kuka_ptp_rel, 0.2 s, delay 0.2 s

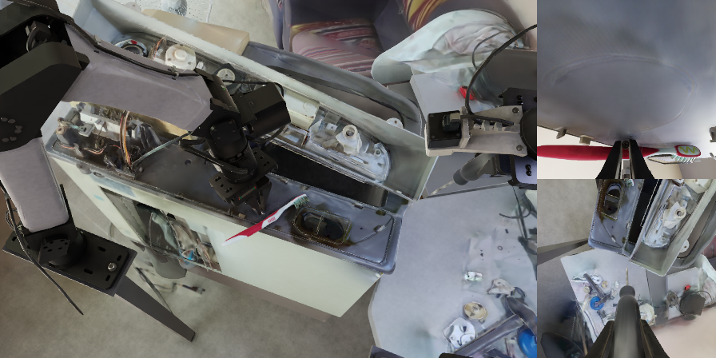R joints 11 82 94 -91 -8 -98, 247 -234 263, 13 19 -97, 93 31 18, 23. L joints -43 103 55 -33 25 -104, 191 43 18, -19 -38 -90, 86 -51 4, 9. Camera -76 -77 705, 42 16 -89, 36 -93 0

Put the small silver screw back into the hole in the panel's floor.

R: GRIP(0.0)
L: PTP_REL {A1 -0.01, A2 -0.14, A3 0.04, A4 -0.24, A5 0.01, A6 -0.01}
L: GRIP(6.5)
